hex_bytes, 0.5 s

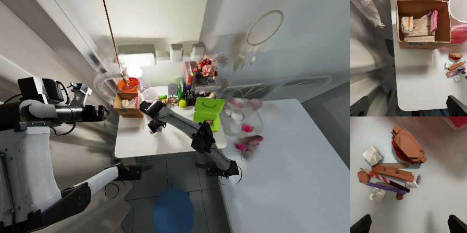R -90 650 232, -3 100 4, 76 -1 65, 95. L -359 426 209, -1 89 47, 100 0 2, 95. Camera 730, 2 91 42, 100 -2 0

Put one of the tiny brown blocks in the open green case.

81B7DE8208137E27FB000800800800800800800000
